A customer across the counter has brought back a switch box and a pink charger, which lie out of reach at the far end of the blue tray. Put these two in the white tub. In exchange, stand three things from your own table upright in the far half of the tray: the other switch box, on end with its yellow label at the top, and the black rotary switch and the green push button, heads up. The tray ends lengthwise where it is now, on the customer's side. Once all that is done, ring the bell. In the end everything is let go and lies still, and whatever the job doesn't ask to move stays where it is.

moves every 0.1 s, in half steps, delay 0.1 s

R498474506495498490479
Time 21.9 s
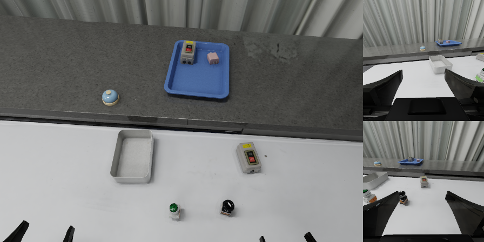C555 R558634264497518598600501503100 L423631270510514598599507489100

R497448512489496483479
R492404532484490469488
R489370551482486461500
R482358581479482453500
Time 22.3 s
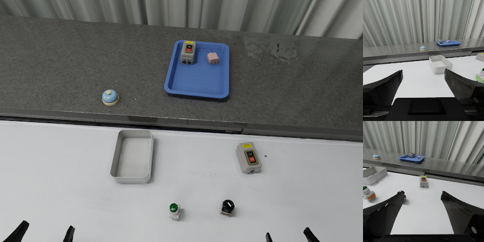C555 R558628266496527596599490507079 L423631270510514598599507489100

R480360603477478449500
R477376623477474447500
R475392636479472447500
R472416644481466449500
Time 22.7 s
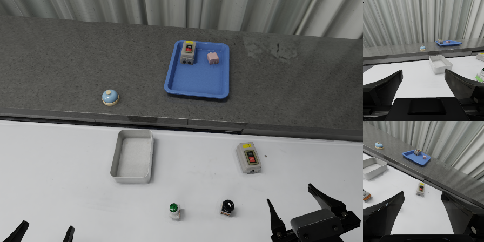C555 R554607283492542590591466524079 L423631270510514598599507489100

R468434646483464453500
R464454646486462457500
R462468642488462459500
R460468642498464464500
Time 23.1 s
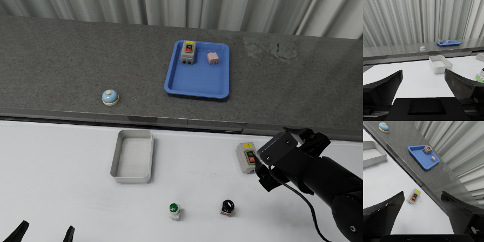C555 R548602309487558581571449548079 L423631270510514598599507489100

R458466641508466468500
R455468637516468471500
R453470633518468471500
R451478627521468473500
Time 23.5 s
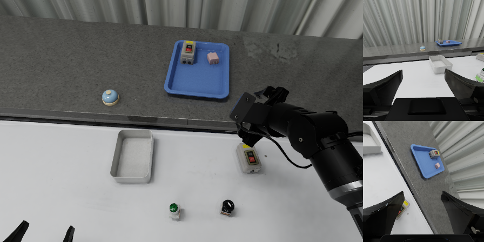C555 R541606335484563576549438561079 L423631270510514598599507489100

R451482623523468473500
R452488607525468475500
R455486595525470477500
R462472572525476483500
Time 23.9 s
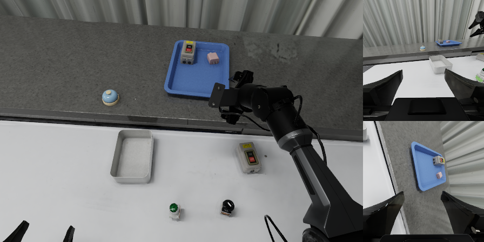C555 R534619358480563575527430567079 L423631270510514598599507489100

R469454554525480487500
R481426525524488495500
R490404505522492501500
R496388492522496505500
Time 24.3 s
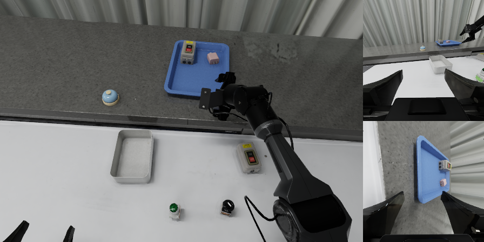C555 R529630368478564573514428568079 L423631270510514598599507489100

R499384486522498505500
R501386486520498505500
R501388486520498505500
R501388484520498505500
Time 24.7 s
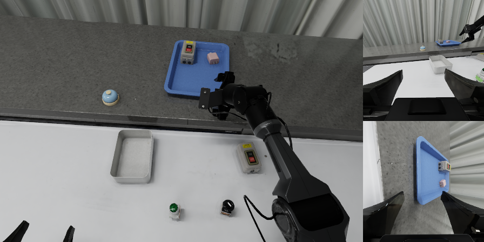C555 R529629369477564574513427567079 L423631270510514598599507489100

R501388486520500505500
R501388486520500505500
R501388484520500505500
R501388484520498505500
R501388486520498505500
R503388484520500505500
R503388484520500505500
R501390484518500505500
R501388484518500505500
R501388484520498505500
R503390484518498505500
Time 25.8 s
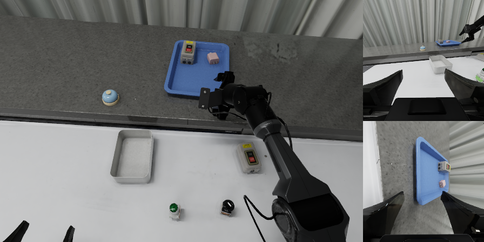C555 R528629369477563574513427567079 L423631270510514598599507489100

R503390484518500505500
R503390484518500505500
R503390484518500505500
R503390484518500505500
R503390484518500505500
R503390484518500503500
R503390484518500505500
R504406496518498503494
R502424506518498501494
R503442520518498501488
R504448528520498501488
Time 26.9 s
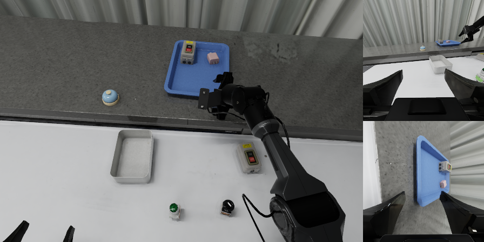C555 R528632370477564573513427567072 L423631270510514598599507489100

R504434528522500501488
R504418528522500503488
R501402524522500505488
R501394520522500505488
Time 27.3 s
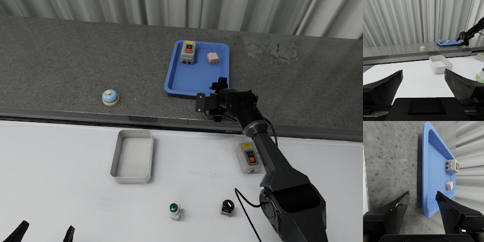C555 R527641375477564573511427568056 L423631270510514598599507489100

R504390508520500503488
R508384498518500503488
R508380494518500503488
R508376494520500503488
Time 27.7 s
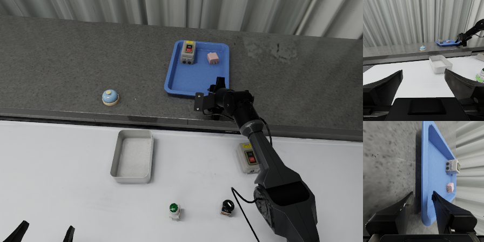C555 R526644379477563574511426567038 L423631270510514598599507489100

R508376494520500505488
R508378494520500503488
R508378494520500503488
R508378496520502503490
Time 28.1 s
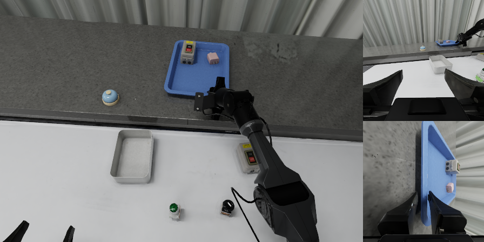C555 R526644379477564574511427567018 L423631270510514598599507489100

R508376496520502505492
R508378494518500505493
R505380484518500505495
R505380474518502505495
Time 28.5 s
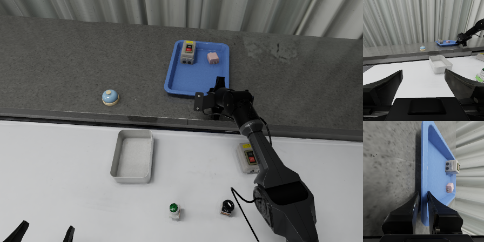C555 R526644379477563574511426567014 L423631270510514598599507489100

R502384456516502505504
R497386440514500505500
R490392424510500505500
R487396413510500505500
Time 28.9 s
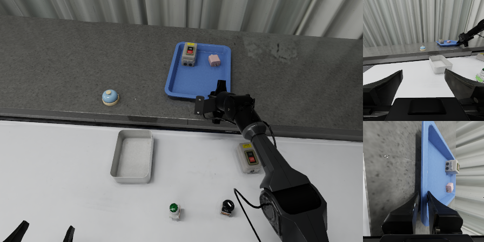C555 R527644374478563574511426567014 L423631270510514598599507489100

R483402405508500506500
R479408403508498506500
R477414403508498506500
R477420403508498506500
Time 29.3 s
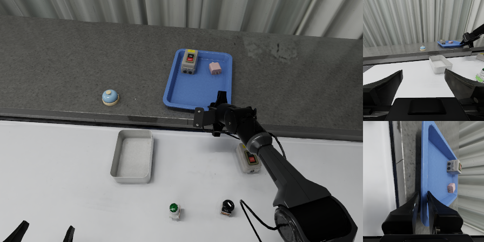C555 R525644360478566572513429569014 L423631270510514598599507489100

R479424403508498506500
R479430403508498506500
R479434403506498504500
R481440403506498504500
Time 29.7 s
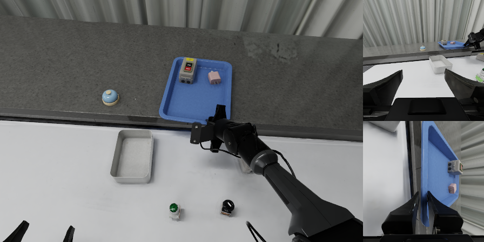C555 R522644346477567571513430570014 L423631270510514598599507489100

R481444405504500504500
R483448407
R485450417504498502500
R488452425
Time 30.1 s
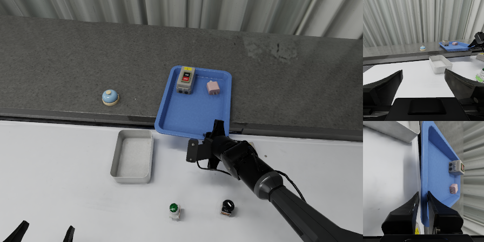C555 R519644332477568569514432572014 L423631270510514598599507489100

R493452442504498502500
R496454454
R500454472506500502500
R503452480508500500500
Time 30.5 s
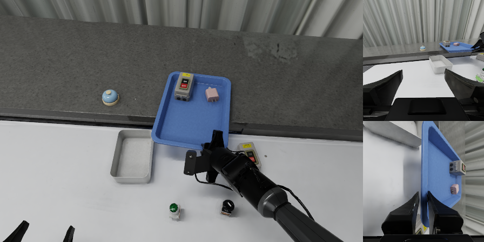C555 R517644324476569568514433573014 L423631270510514598599507489100

R503452488508500500500
R505452490508500500500
R505452490508500500500
R505452490508500500500
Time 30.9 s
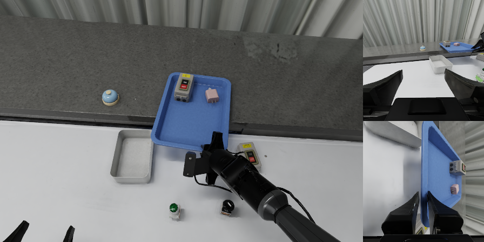C555 R517644323476569568515433573014 L423631270510514598599507489100

R505452490508500500500
R505452490508500500500
R505452490508498500500
R508452492508498500500
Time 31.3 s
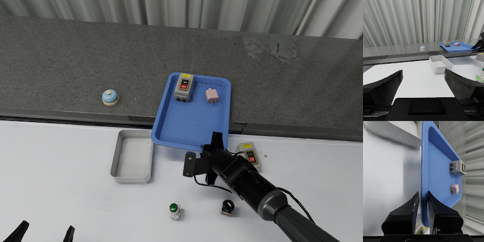C555 R517644323476569568515433573014 L423631270510514598599507489100

R506452492508500500500
R506452492508500500500
R506452492508500502500
R506452492508500500500
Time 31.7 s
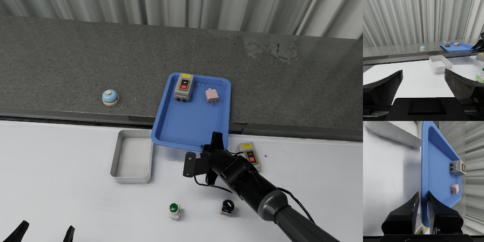C555 R517644323476569568515433573014 L423631270510514598599507489100

R506452492508500500500
R506452492508500500500
R508452492508500500500
R508452492508500500500
R506452492508498500500
R508452492508500500500
R508452492508500500500
R506452492508500500500
R506452492508500500500
R506452492508500500500
R508452492508500500500
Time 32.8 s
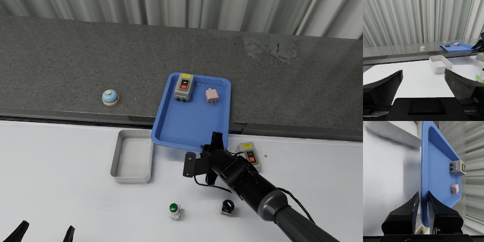C555 R517644323476569568515433573014 L423631270510514598599507489100

R506452492508498500540
R506452492508498500540
R508450494508500500540
R508448496508500502540
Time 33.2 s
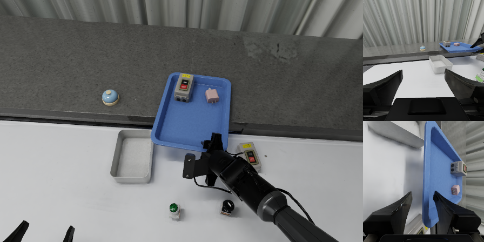C555 R516645322476570567513433573052 L423631270510514598599507489100

R508448496508502502534
R508446498510502501519
R508446498510502501505
R508446498510500501500
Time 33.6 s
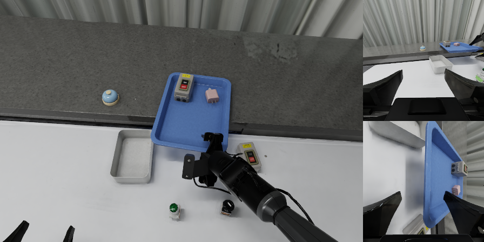C555 R516645322476570567513434574092 L423631270510514598599507489100

R508446498510500501500
R508446498510500501500
R508444498510502503500
R508444498510502503500
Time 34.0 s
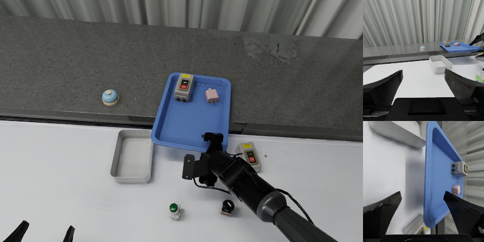C555 R516645322476570567513434574092 L423631270510514598599507489100

R511436487510502503500
R515426477510502501500
R518400469508502502500
R520380463508502502500
R521348489507510512500
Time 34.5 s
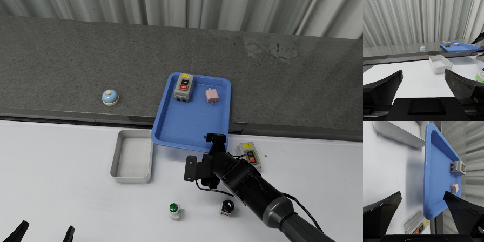C555 R517641319477571567513434574092 L423631270510514598599507489100

R521324517507520520500
R527344555508536534500
R536378574504548544500
R539418590503554550500
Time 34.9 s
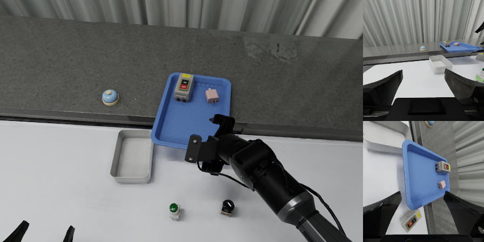C555 R518624322477568569524435572092 L423631270510514598599507489100

R539436594501556554500
R537434596505556556500
R535426598507556560500
R535416598511554561500
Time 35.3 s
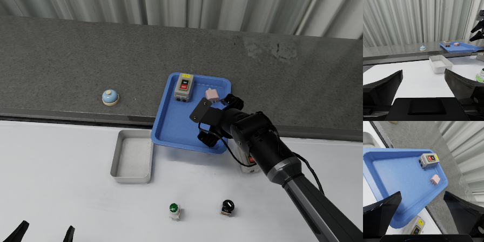C555 R523622342483566574564451559092 L423631270510514598599507489100

R537410598513552561500
R537404598515550561500
R537396596515550563500
R535402588517544559500
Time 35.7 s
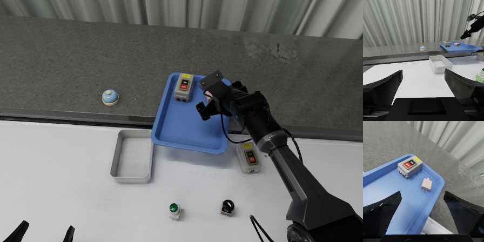C555 R526622362487561578590474536092 L423631270510514598599507489100

R532408578519538553500
R523418553518526537500
R518422533519516525500
R513408509519508515500
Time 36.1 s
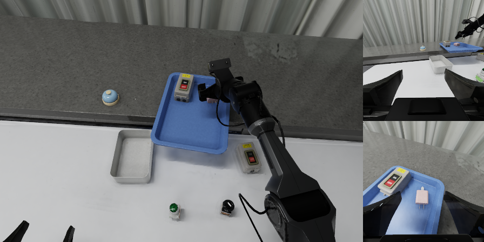C555 R529626376489559580598494518092 L423631270510514598599507489100

R512388495521506511500
R512372491525504509500
R511366489525504509500
R511366487524502507500
